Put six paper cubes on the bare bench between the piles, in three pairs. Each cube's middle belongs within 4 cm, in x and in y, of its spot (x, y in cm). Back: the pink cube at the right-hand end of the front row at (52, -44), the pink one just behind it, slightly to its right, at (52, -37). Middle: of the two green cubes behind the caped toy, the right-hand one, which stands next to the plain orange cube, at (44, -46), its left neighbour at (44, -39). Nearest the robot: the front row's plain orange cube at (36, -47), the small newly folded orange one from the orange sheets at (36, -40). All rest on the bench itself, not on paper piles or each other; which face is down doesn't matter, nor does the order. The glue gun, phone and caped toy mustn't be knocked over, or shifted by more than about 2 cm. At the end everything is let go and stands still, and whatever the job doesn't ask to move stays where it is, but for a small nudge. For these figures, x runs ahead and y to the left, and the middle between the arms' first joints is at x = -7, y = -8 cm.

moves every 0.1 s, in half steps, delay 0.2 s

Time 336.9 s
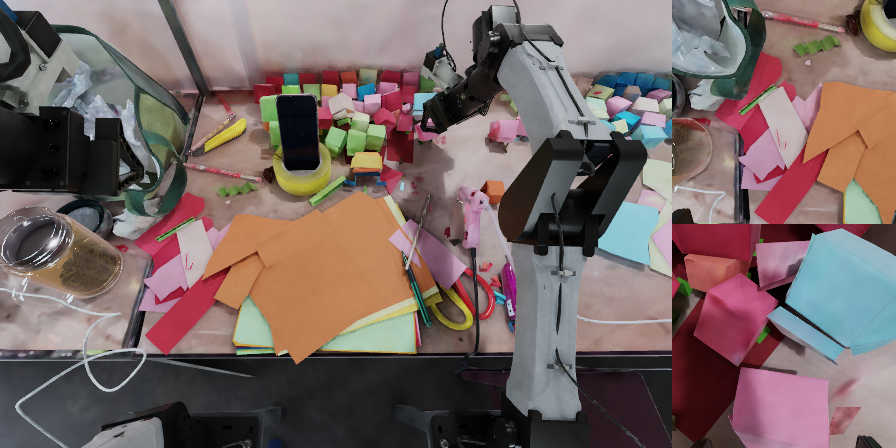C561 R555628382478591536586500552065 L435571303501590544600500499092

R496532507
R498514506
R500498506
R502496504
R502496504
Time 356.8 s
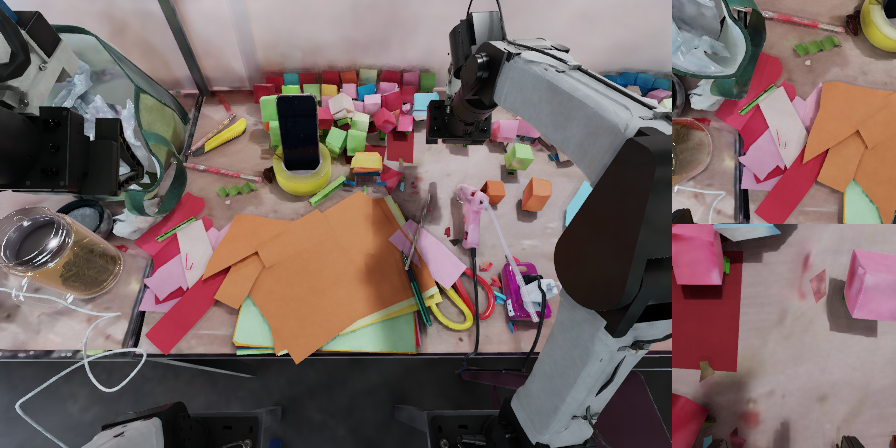C561 R551619361509591541599494492050 L435571303501590544600500499092

R350484523503510508500
R360484521503510508500
R392486517505510507500
R419488517505508507500
R455486512505506504500
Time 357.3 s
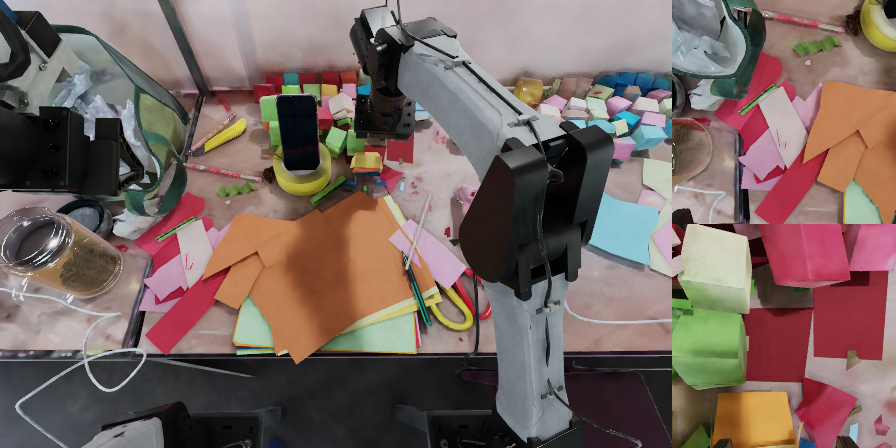C561 R523620363507593536599497490047 L435571303501590544600500499092

R475486510506504502500
R485486505507502501500
R486486504
R486488501
R487490499
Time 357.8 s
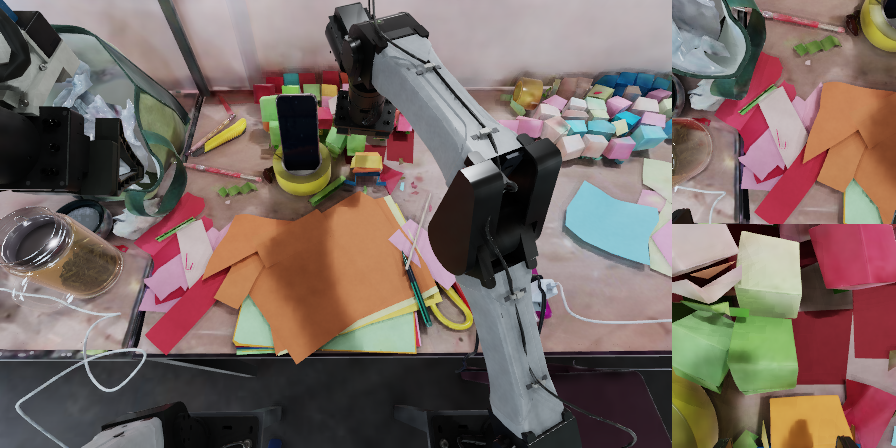C561 R514620365506593536599499486047 L435571303501590544600500499092

R487490499
R493490499
R497492500
R500492500
R500492500
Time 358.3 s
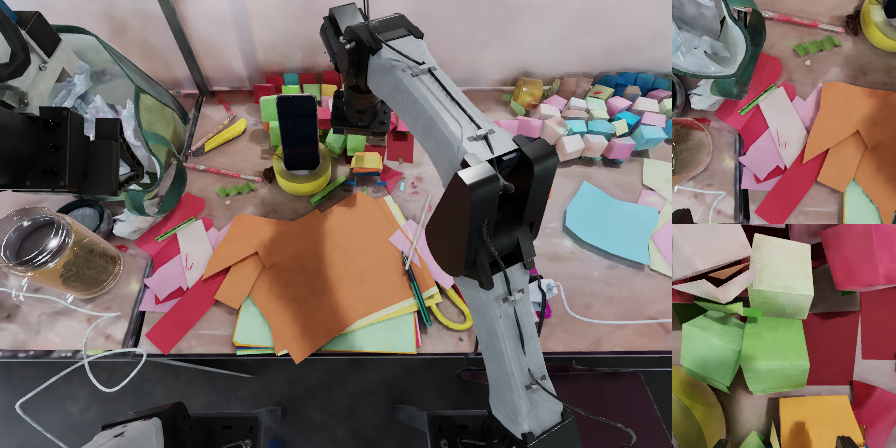C561 R512620365506593537599499486047 L435571303501590544600500499092

R501492498
R501492498
R501494498
R500492500
R500490500
R500490500
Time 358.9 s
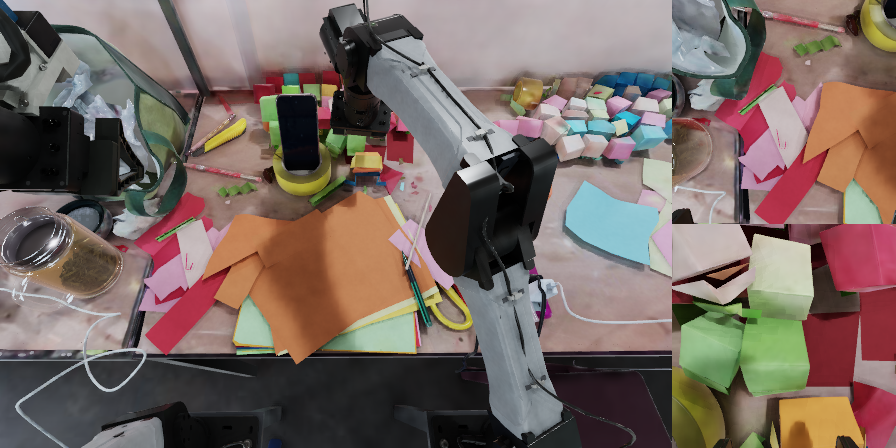C561 R512620366506593537599499486047 L435571303501590544600500499092

R500490500
R502508507
R504532514500498500500
R505554518
R510566516494496498500
R508570515493494496500
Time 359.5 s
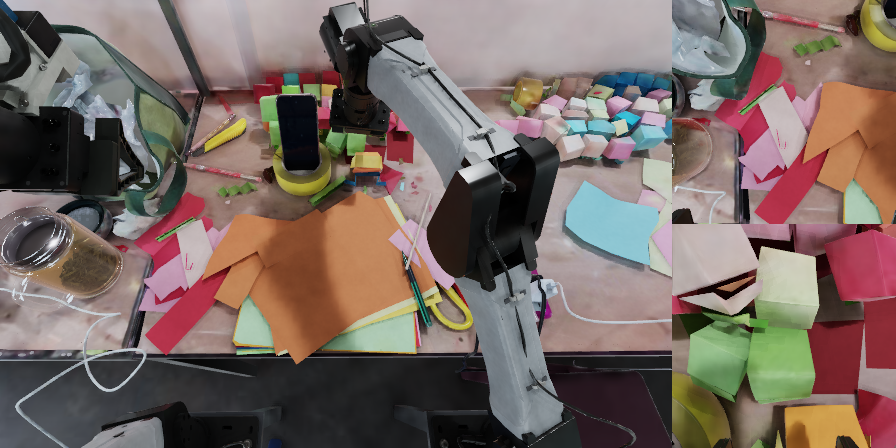C561 R512620367505592540599501486047 L435571303501590544600500499092

R511580509490496496500
R512586511488496495500
R516594509486498495500
R516596512486498495500
R516594512487498497500
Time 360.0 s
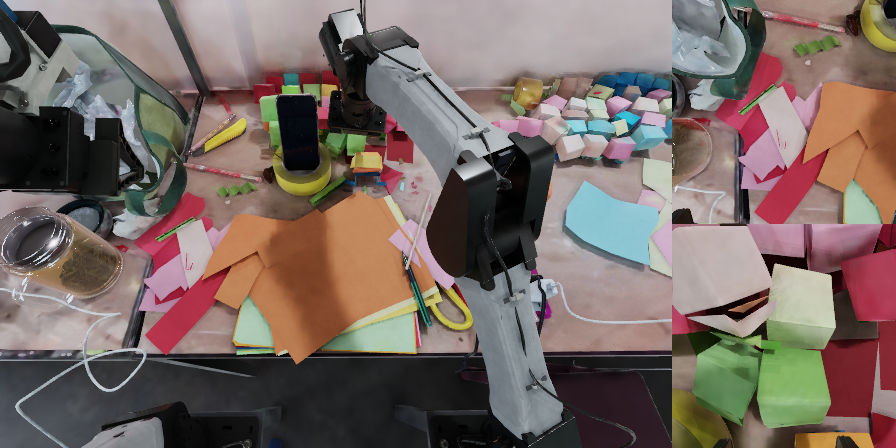C561 R511623370504590543599502488047 L435571303501590544600500499092

R513580509489498498500
R511566502489498498500
R513564498487498497500
R511564496487498497500
R511564496487498497500
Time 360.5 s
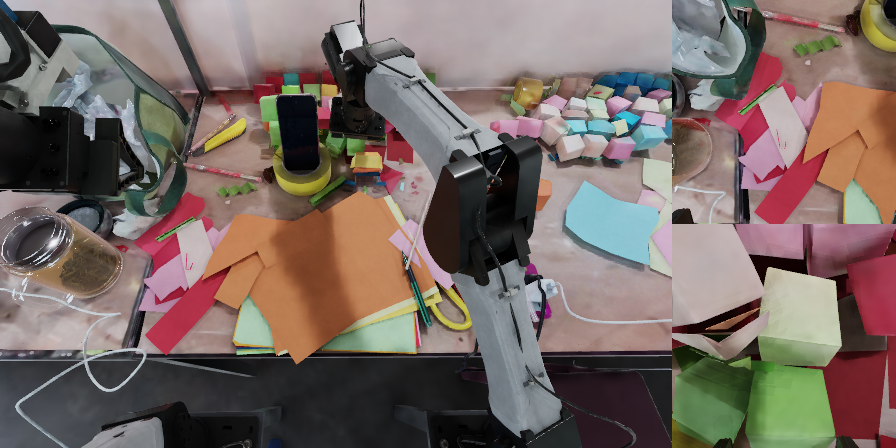C561 R511628372504590543599501488047 L435571303501590544600500499092

R513564498487498497500
R510556498489498498500
R507534498493500499500
R500510500
R497496500
R497496500
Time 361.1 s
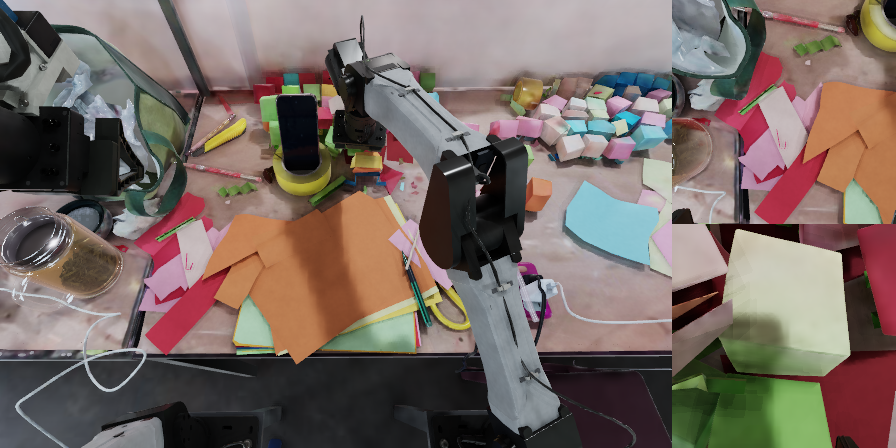C561 R513636372505593537599499489047 L435571303501590544600500499092

R497496500
R499496502
R499496502
R499496502
R499496502
R499496502
R499496502
R499496502
R499496502502500501495
R499496502502500501495
R499496502500500500494
R499496502500500500494
R499496502502500501494
R498502499500500500494
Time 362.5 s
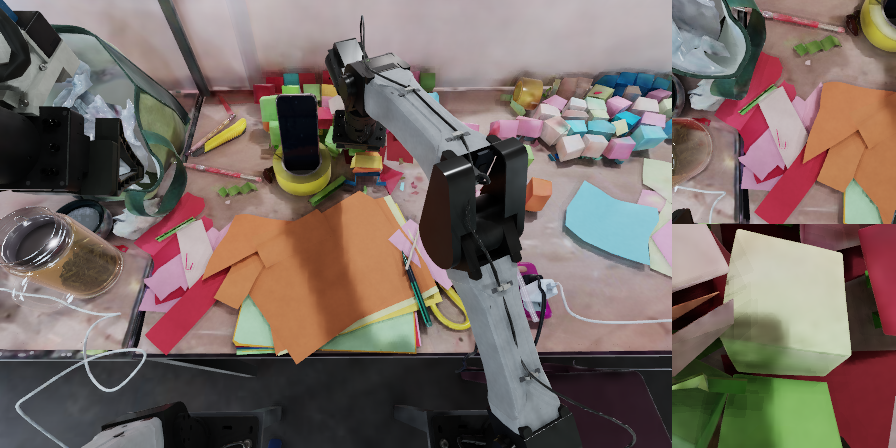C561 R513636372505593537599499489039 L435571303501590544600500499092

R500504497498500499494
R501506496498500499494
R501506496498500499494
R501506496498500499495
R501504496498500499495
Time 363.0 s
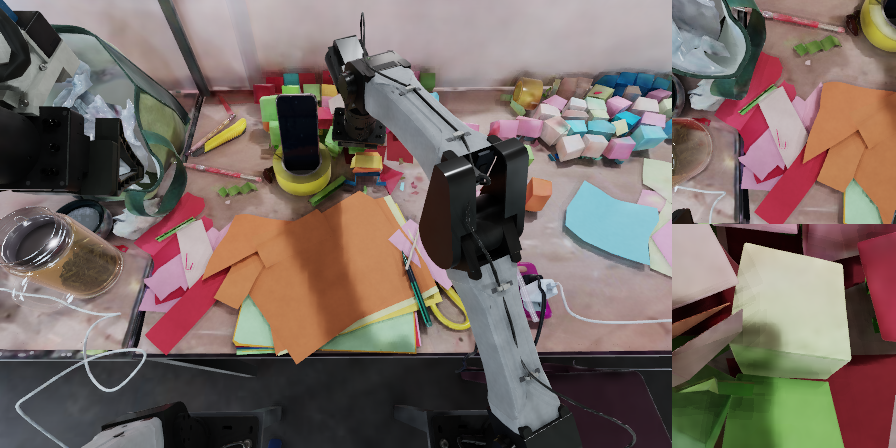C561 R513635372505592538599500489032 L435571303501590544600500499092

R500472500503500500507
R500440506506500502500
R498400511514500505500
R492370522526500510500
R501370514526500510500
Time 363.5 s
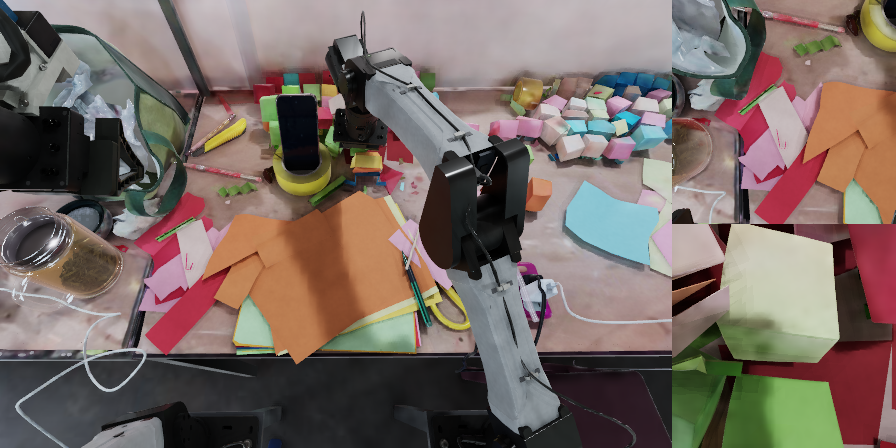C561 R513633371505593536599499489031 L435571303501590544600500499092

R510358506529500509500
R556378496523500507500
R604414487513500503500
R653460480500500500500
R671488477494498498500
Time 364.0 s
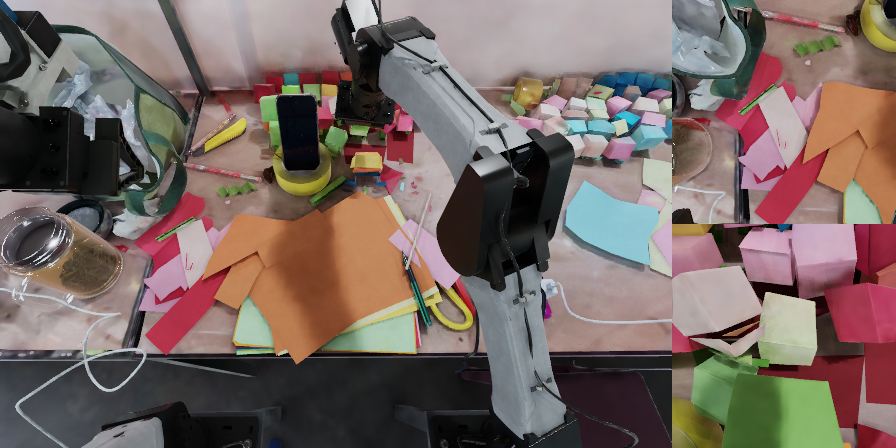C561 R516617372501588547599505489032 L435571303501590544600500499092

R668496471494494498500
R655488471497490497500
R650480471498488499500
R650478474501488498500
R646488476501488498500
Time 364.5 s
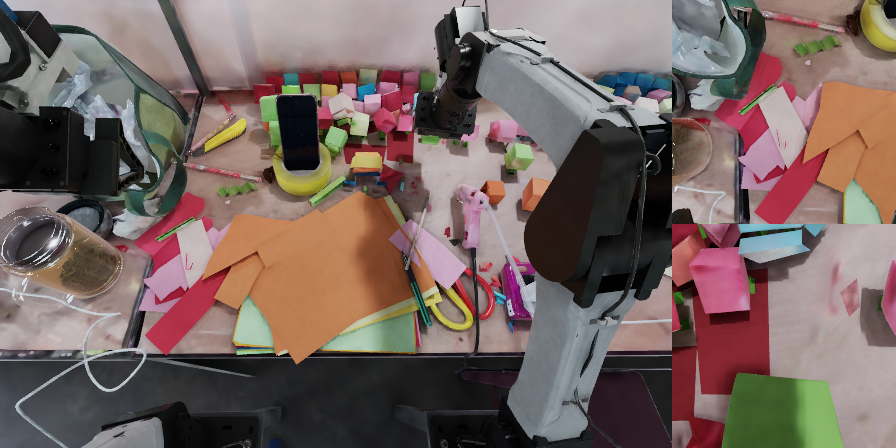C561 R552621366505592539599501484032 L435571303501590544600500499092

R639496478500488497500
R590522485501488498500
R545546494506488500500
R511554494502488501500
R492544493500490503500
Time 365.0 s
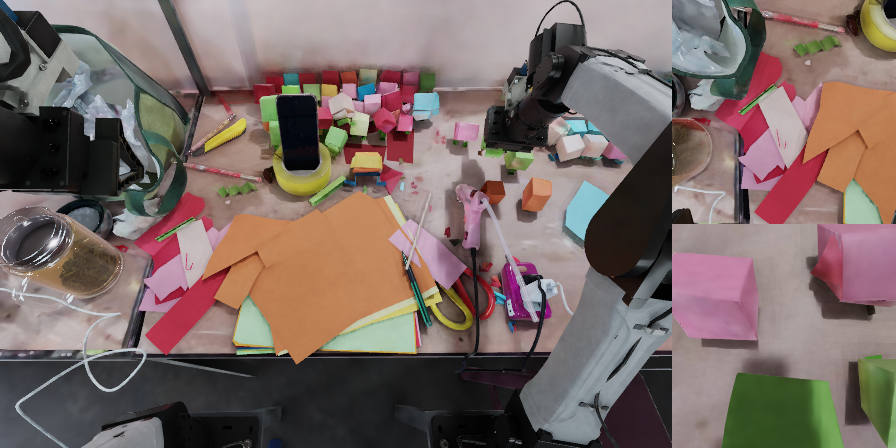C561 R583627362507593537599499484032 L435571303501590544600500499092

R493532502502494501500
R493534499
R494526498
R495518496
R496512499
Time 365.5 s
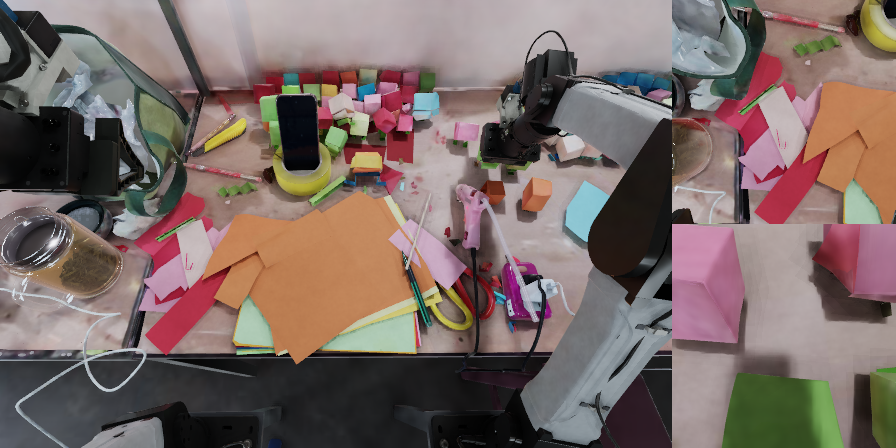C561 R583634362506592538599499487032 L435571303501590544600500499092

R496508502
R496508502
R497508500
R497506500
R497506500
R497506500
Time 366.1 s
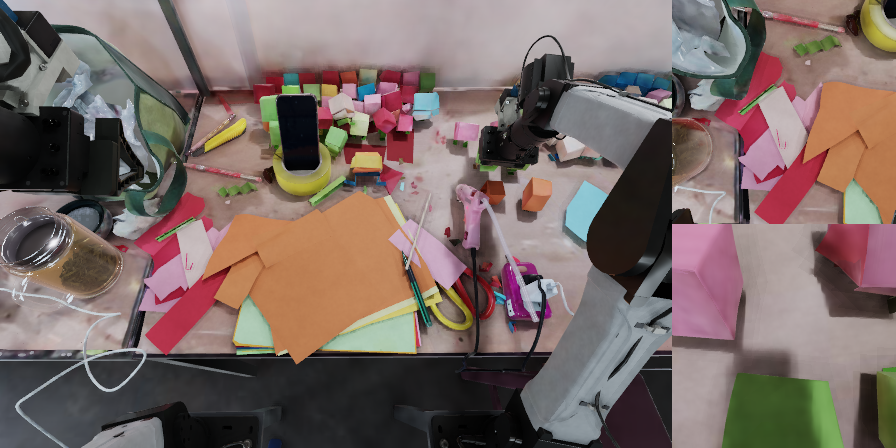C561 R583635361506592538599499488032 L435571303501590544600500499092

R497504500
R498504499
R498504499
R498504499
R498504499
R498504499
R497504500
R498504499
R498504499499498502524
R498504499499498502524
R500498500500500500512
R503486503
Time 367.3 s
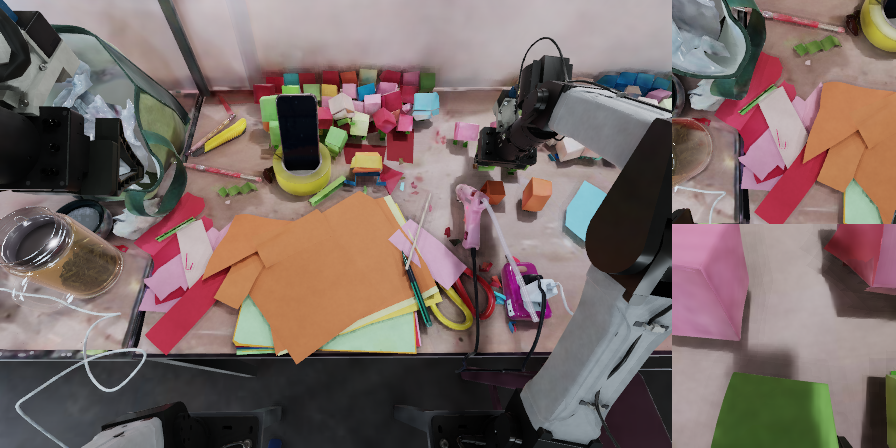C561 R582637361504593537599500489048 L435571303501590544600500499092

R504484501
R506484502
R505456497
R505428494
R508386494508500497500
R514342505520498496500
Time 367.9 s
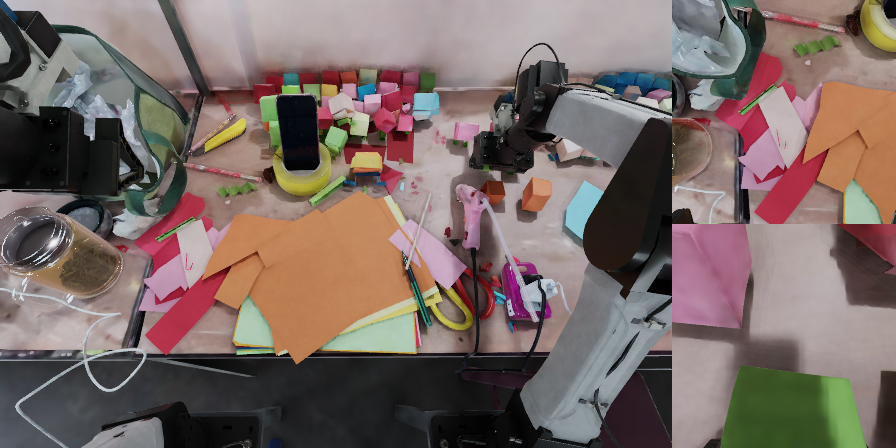C561 R581639360503594535599501489054 L435571303501590544600500499092

R528308501528496495514
R540298490532496494514
R545312481531494495515
R540330479528492495509
R529366485523492498508
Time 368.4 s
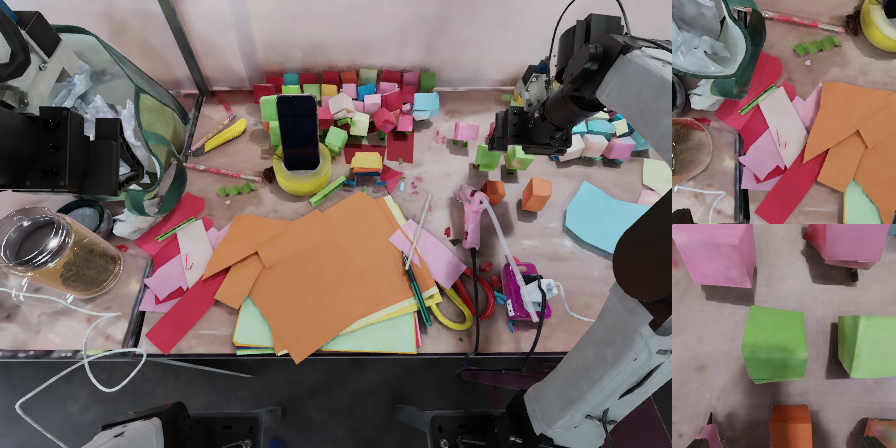C561 R585615353503593536600500490070 L435571303501590544600500499092

R519394490520492499500
R510428498515494498500
R504448501513496498500
R503456503511498499500
R503456503511500499500
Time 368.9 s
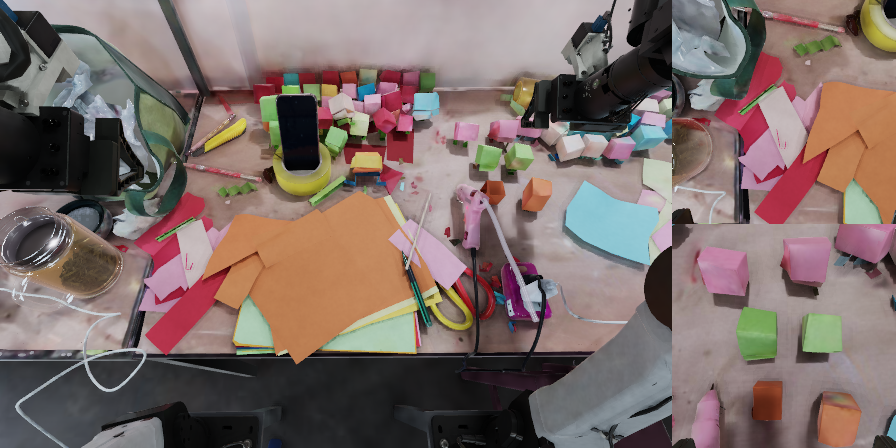C561 R589598350502590543600500494080 L435571303501590544600500499092

R503456503511500499500
R506456502511500499500
R504462501510500498500
R503472500507500498500
R500488500
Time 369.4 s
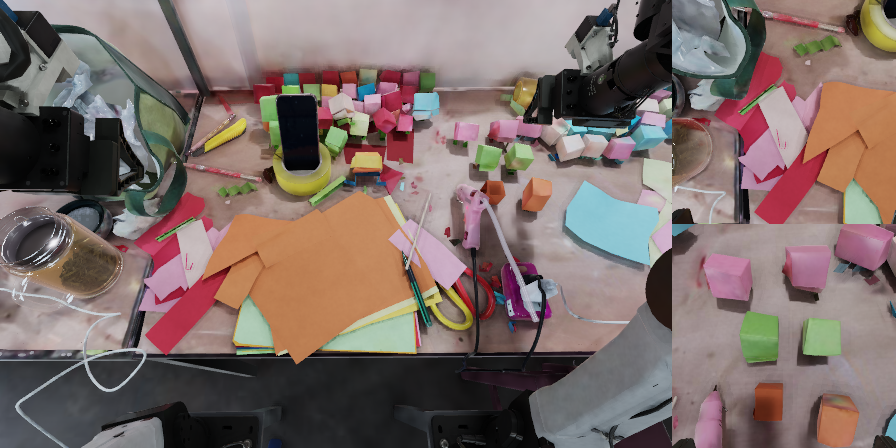C561 R589596350502590544600501494080 L435571303501590544600500499092

hold
R500506500
R500506500
R500506500
R500504500
